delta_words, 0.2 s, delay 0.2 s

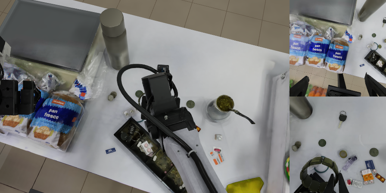R 38 661 244, -3 85 53, 100 5 -3, 6. L -282 473 193, 4 90 43, 100 -2 -5, 92. Camera 782, 0 93 37, 100 0 0

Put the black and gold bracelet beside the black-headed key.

R right 40 down 10 away 52 tipnear 1 ccw 1 tipright 1 close 6 L right 0 tipaway 0
